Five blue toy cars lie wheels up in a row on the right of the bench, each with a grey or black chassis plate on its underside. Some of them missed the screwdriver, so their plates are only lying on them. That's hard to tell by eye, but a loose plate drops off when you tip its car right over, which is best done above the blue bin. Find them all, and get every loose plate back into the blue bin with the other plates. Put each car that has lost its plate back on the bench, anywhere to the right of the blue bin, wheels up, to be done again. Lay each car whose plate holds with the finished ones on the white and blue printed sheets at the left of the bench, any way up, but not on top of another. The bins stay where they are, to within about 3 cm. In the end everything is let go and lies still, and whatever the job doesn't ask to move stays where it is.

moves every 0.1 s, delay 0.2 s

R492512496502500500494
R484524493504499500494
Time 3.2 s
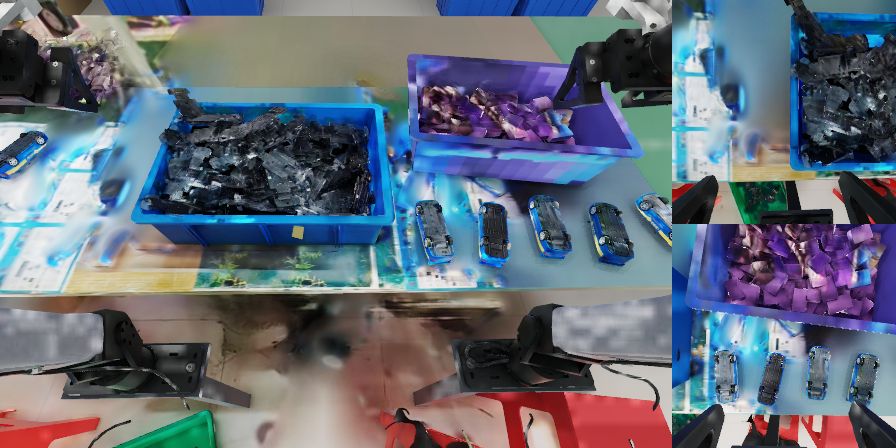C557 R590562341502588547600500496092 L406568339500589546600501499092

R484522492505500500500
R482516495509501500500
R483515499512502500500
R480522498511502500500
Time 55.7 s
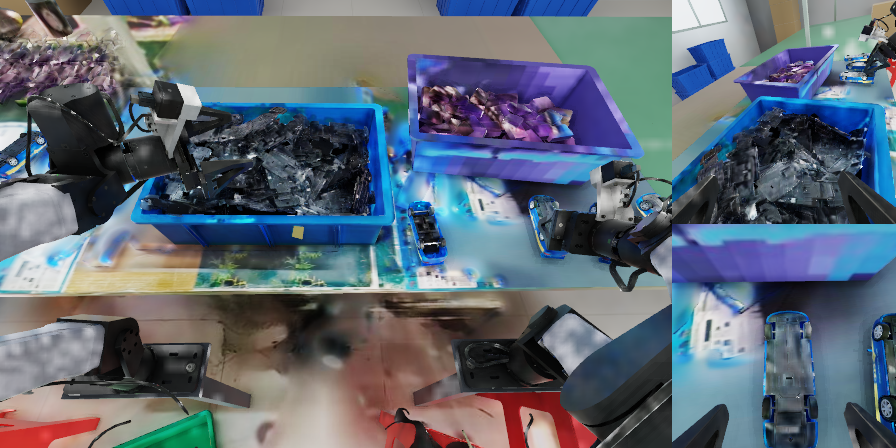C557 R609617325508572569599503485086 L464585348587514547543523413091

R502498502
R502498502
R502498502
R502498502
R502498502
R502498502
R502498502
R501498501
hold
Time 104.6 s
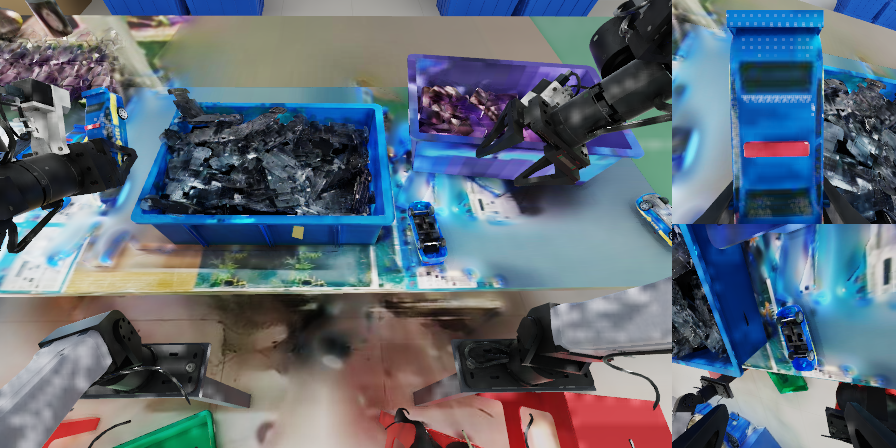C557 R570589334455588512585547474086 L410594343513552585597477499050

R541518495505493490500 L471503490491484498490
R542518495506492490500 L469506489490483498490
R539517497505493491500 L473505490491485499490
R541517498506493490500 L471507489491484499490
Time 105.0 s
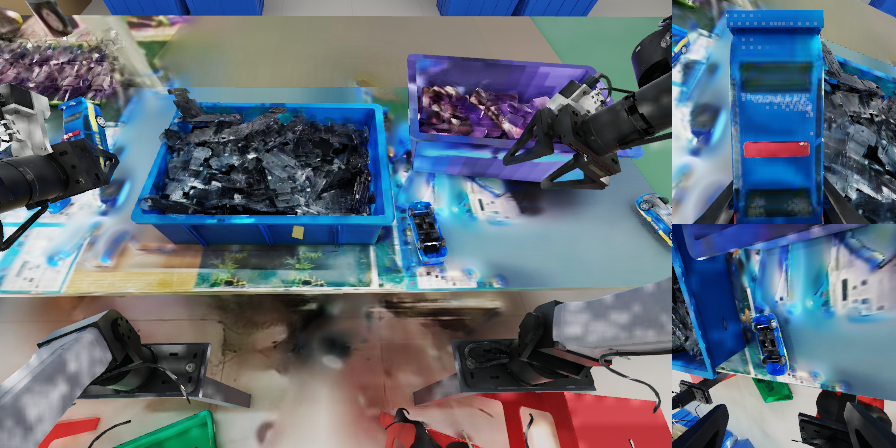C557 R582590333459590518588544480086 L402597340501560580595476517050

R543517500507492490500 L469507489491483499490
R540518500506493491500 L471505490492485499490
R542519501506493491500 L471506490492484499490
R543521501506492491500 L469506489491483499490
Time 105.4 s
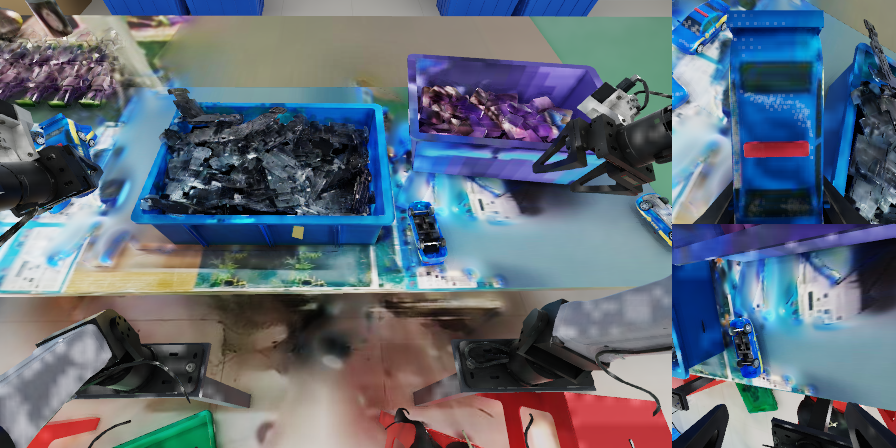C557 R594591332464590526591540486086 L393602337490569572591476535050

R540522501504493492500 L472504490492484499490
R541523502505493493500 L470505489492483499490
R542523503506492493500 L469506488491483499490
R539521503505493494500 L471505488492484499490
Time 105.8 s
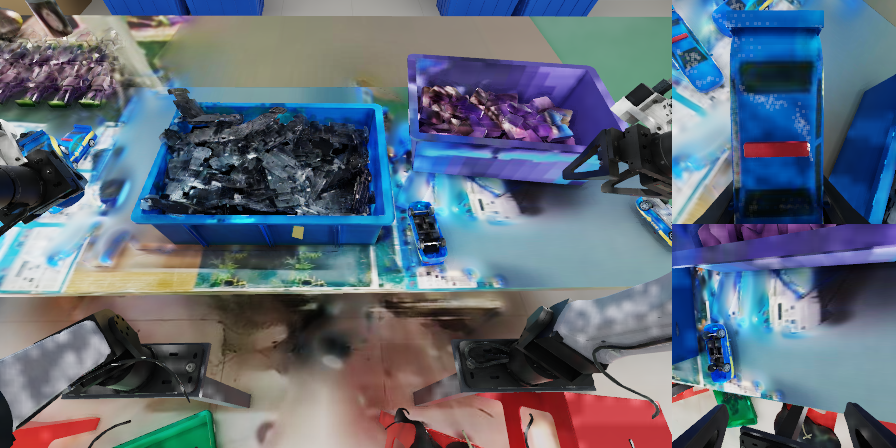C557 R606592331471590533594534492086 L385606334482576562583479551050

R540520504506493495500 L470506488491483499490
R542519505508493495500 L469507487490482499490
R539516506507494495500 L472505488491484499490
R542514507509494494500 L470507487491483499490
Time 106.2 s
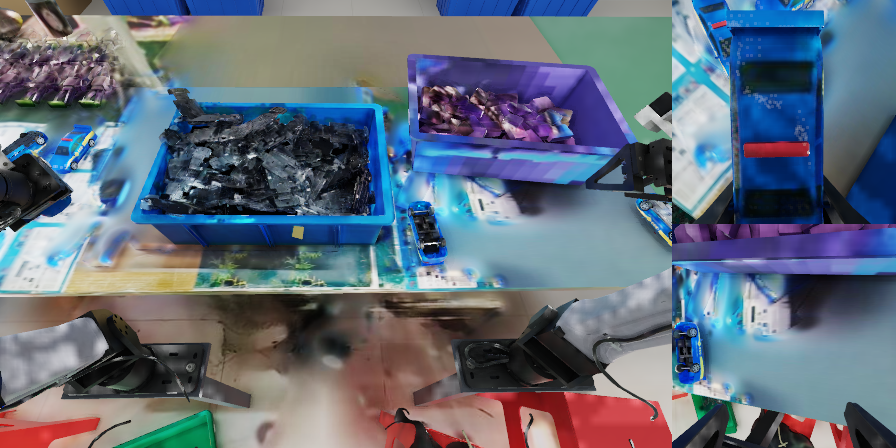C557 R617596330474589539596529498086 L377610331474582552574482565050

R545512508510493493500 L469508485490482499490
R541512507509494494500 L472506486491484499490
R543514507509494494500 L471508485490483499490
R544514507510493494500 L470509485489482499490
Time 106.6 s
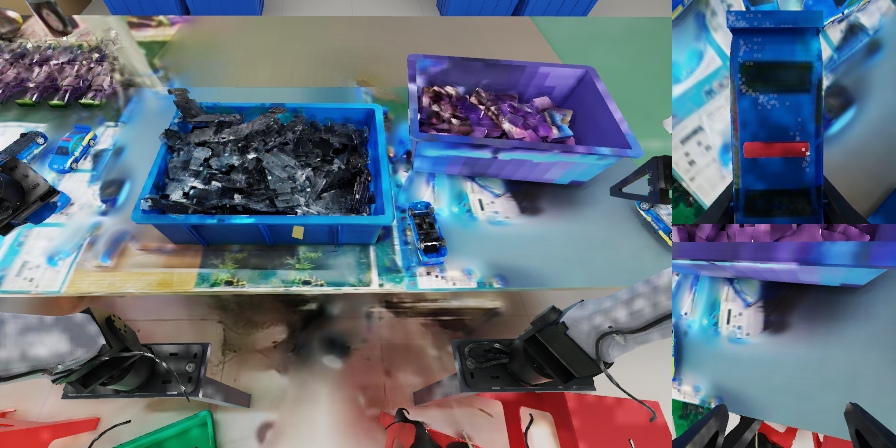C557 R629598329478586546597524503086 L369615328469587539562488577050

R542513507509494494500 L472508485489483499490
R544515506509494494500 L475514485491486499490
R544515506509494494500 L479519485492488499490
R549516506510494494500 L479524487493489500490
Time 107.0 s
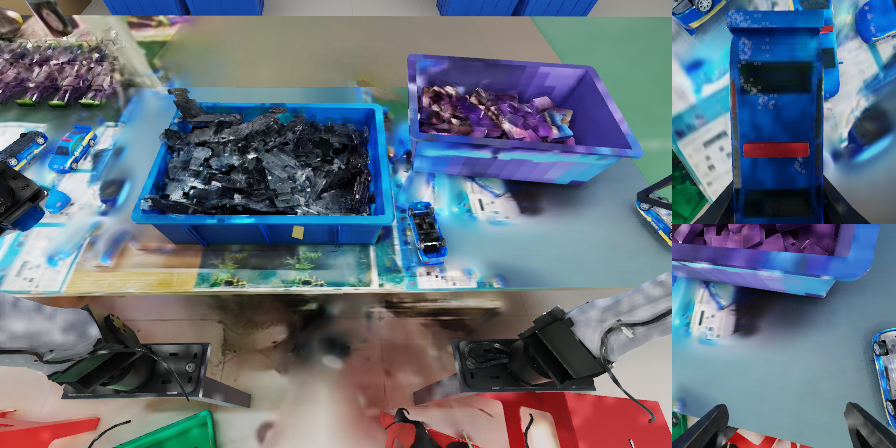C557 R641600329481583553598518508086 L361619326465590526549494587050

R540516505508495495500 L481518492495491501490
R537521505508495496500 L483518495498494503490
R537525504508495496500 L485520496499496503490
R542528504508496497500 L487526496499497503490
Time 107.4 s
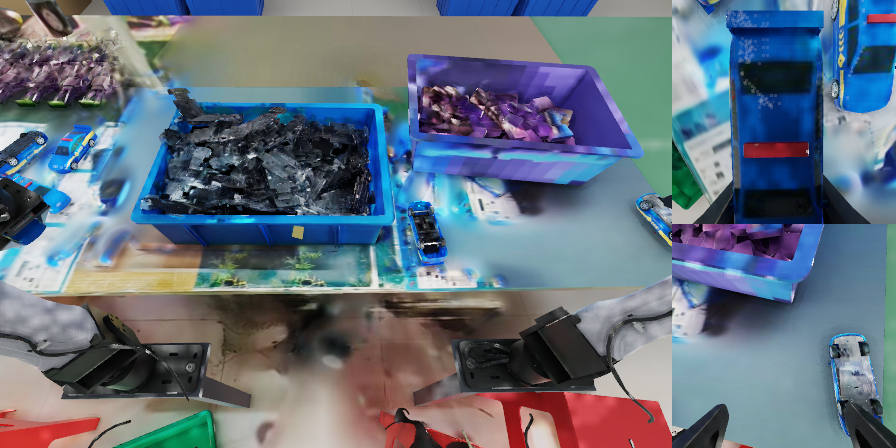C557 R654601329484579560599510513086 L357627323466593516541499591050

R536528503506496498500 L490525494499498502490
R529528503505497498500 L492520495
R522527504504497499500 L491513496
R519527503503498499500 L492511497
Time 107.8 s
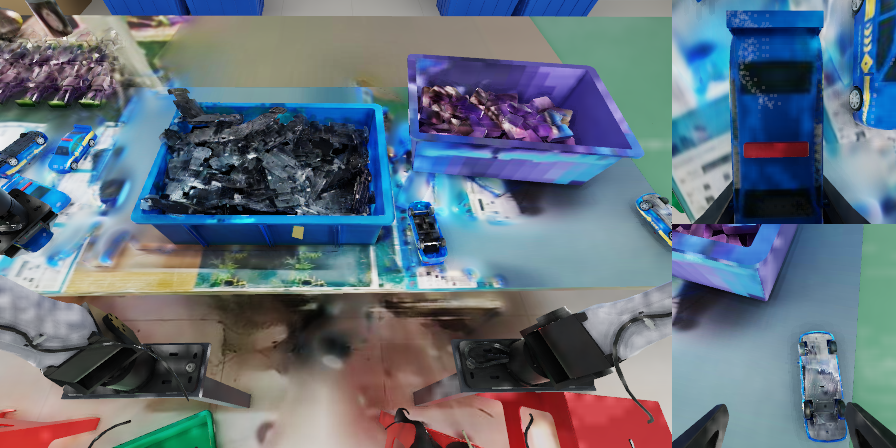C557 R665606329485575565599506516086 L355634322466593515540500592050

R518527502502498500500 L494511495
R516526502 L496511494
R515524502501499501500 L496509493
R512524502 L496508493
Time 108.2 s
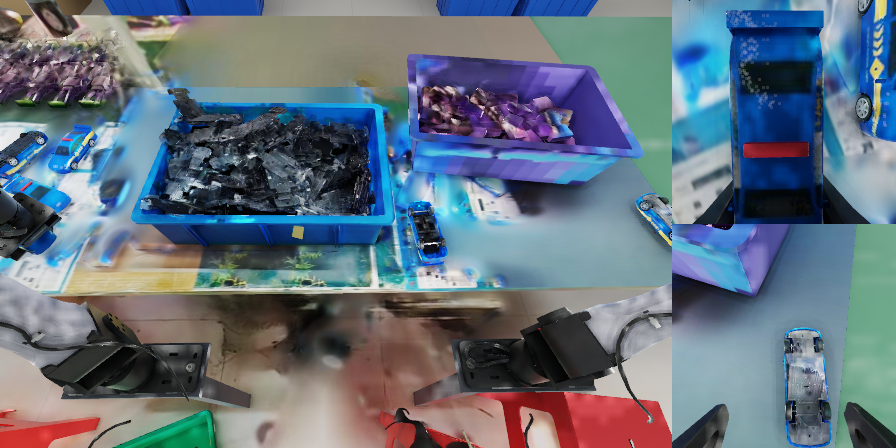C557 R669610329486573567598503518086 L354637323464592516540499592050

R511524501501499502500 L496508493
R511524501 L497509493
R511524501501499502500 L498509492
R508522501 L498508492
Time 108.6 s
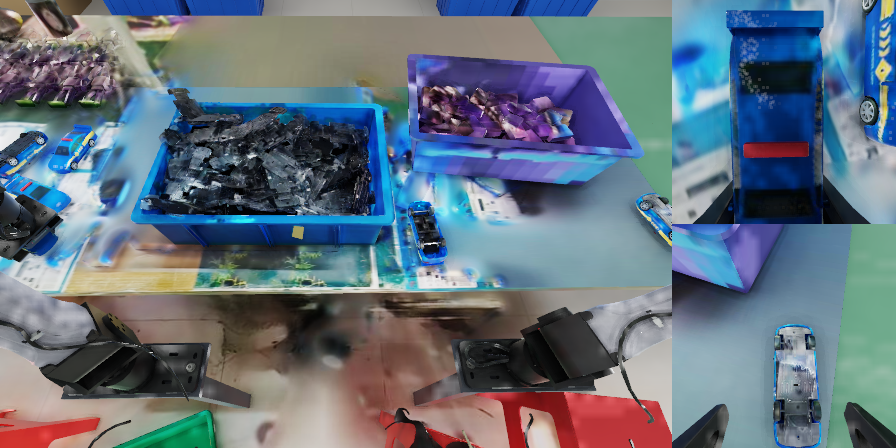C557 R672612329486572568598501519086 L354638324464592517540499592050

R506520502 L499507492497499499490
R505518502 L499507491497499499490
R504518502 L500508491497499499490
R504519502 L500507491497499499490
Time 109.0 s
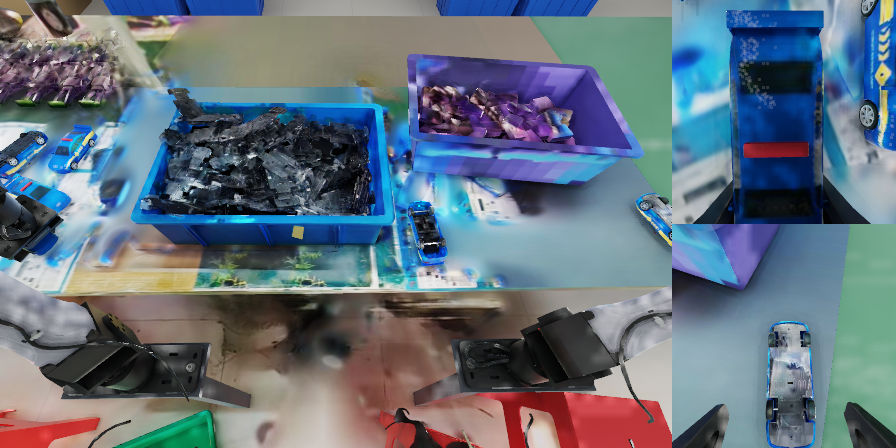C557 R673613329486571569598501519086 L353639324463591517539499592050

R504519501 L500508491497499499490
R503519501 L500508491496499499490
R503519501 L500508490496499499490
R503519501499500503500 L500508490496499499490
R503519501 L501508490496499498490
R503519502499500503500 L501507490496499498490
R503519501499500503500 L501507490496499498490
R503519501499500503500 L501508490496499498490
R503519501499500503500 L501507490497499498490
R503519501499500503500 L501508490496499498490
R503519501499500503500 L501508490496499498490
R502517501499500503500 L501507490496499498490
R501510501 L501507490496499498490
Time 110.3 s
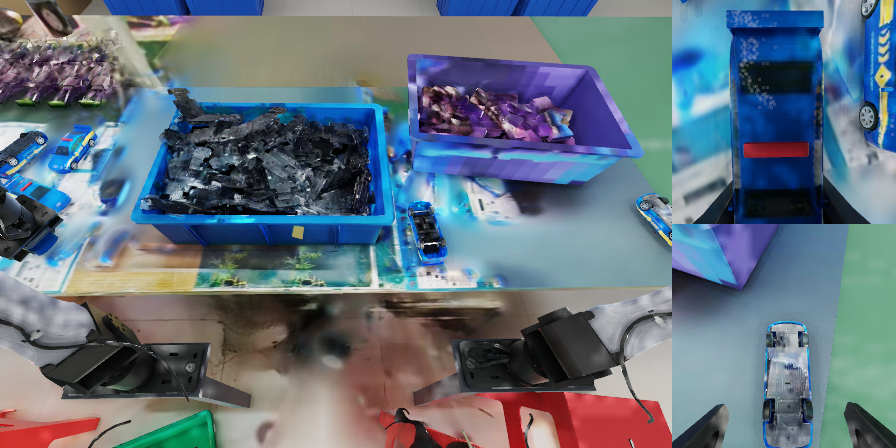C557 R674614329486571569598501520086 L353639324462591517539499592050

R501503501 L501507490496499498490
L501507490496499498490
L501507490496499498490
L501507491497499498490
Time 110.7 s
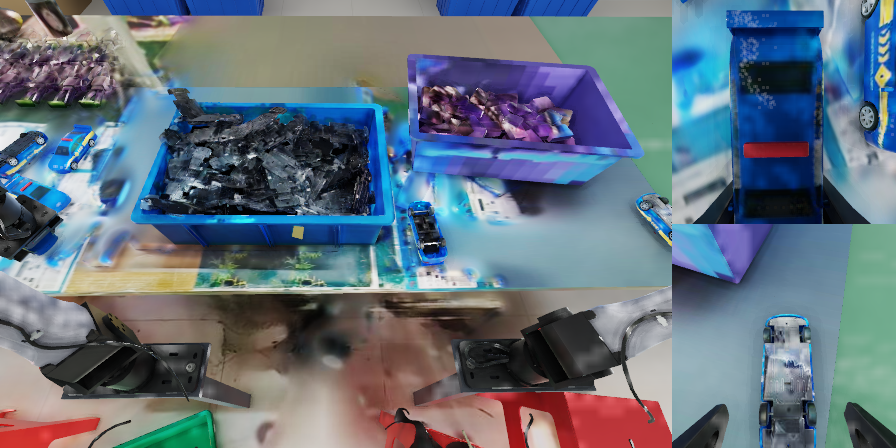C557 R674618329484571568598503520086 L353639324462591517539499592050

R499509505 L500504496498500499490
R498518509 L500500500500500500490
R496529513 L500500500500500500521
R492538516 L500500500500500500521
R489537518499501504500 L500500500500500500519
R490532517499501503500
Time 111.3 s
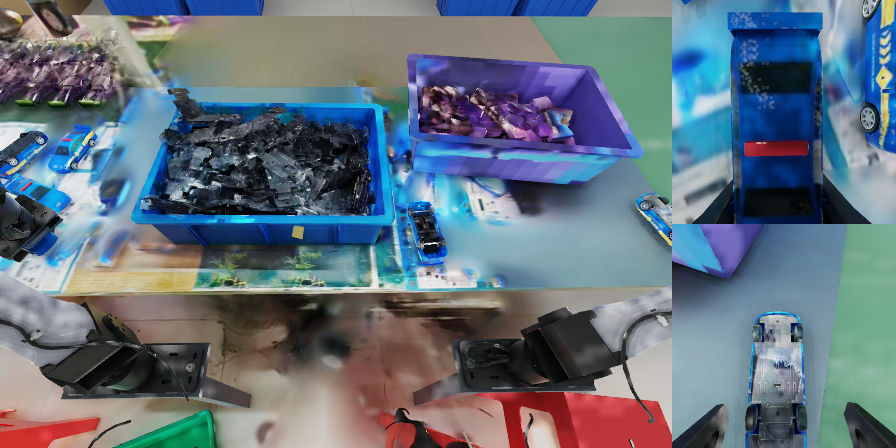C557 R676621330487571569598499520086 L353639324462591517539499592060

R493523513
R495519510499502502500
R495514506499502503460
R493512503499502504460
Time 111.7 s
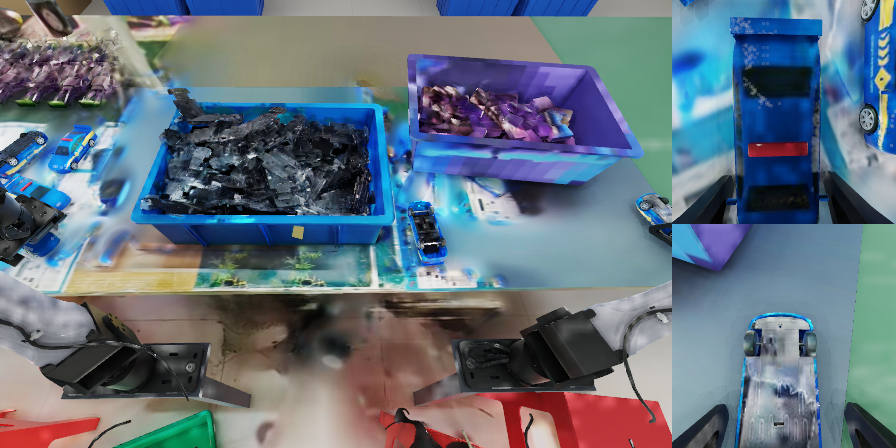C557 R674629335486571569598500521086 L353639324462591517539499592069

R492510502498502504460
R491509501498501504460
R490509501498501504460
R490509501498501504460
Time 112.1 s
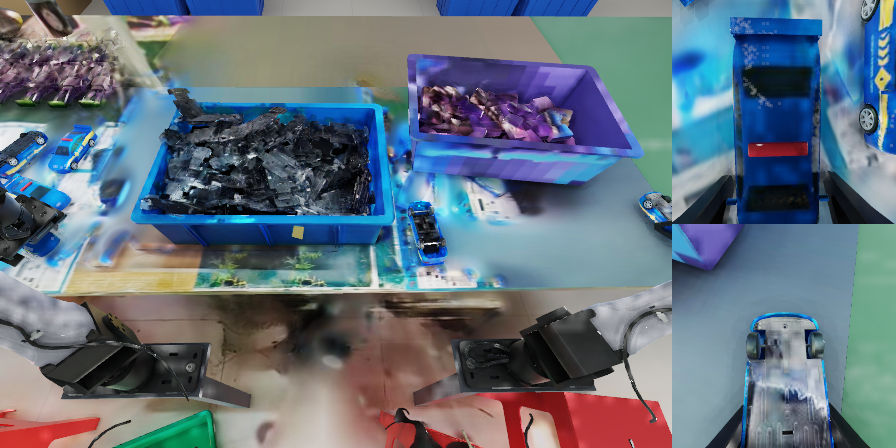C557 R675630336487571569598499520050 L353639324462591517539499592069

R490496501498501504490 L505487497
R490482500498501505490 L508474496
R489464500498501504490 L513457494
R488445499498501504490 L514441494
